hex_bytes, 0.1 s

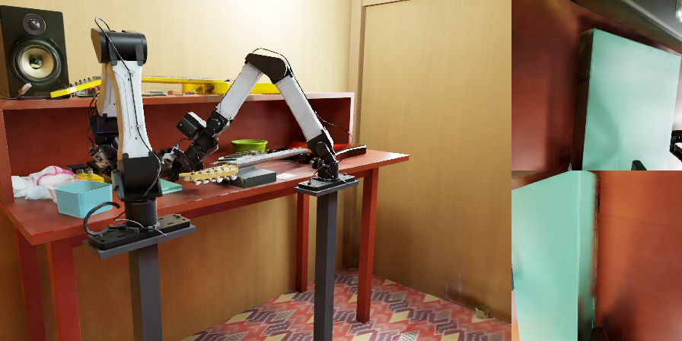R -270 300 1270, -64 70 -32, 49 69 52, 0. L -362 285 1191, 15 77 63, 50 -60 62, 42. Camera 312, 0 21 98, 100 0 0

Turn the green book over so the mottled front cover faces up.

800800800800800800FFF800800800800800800906
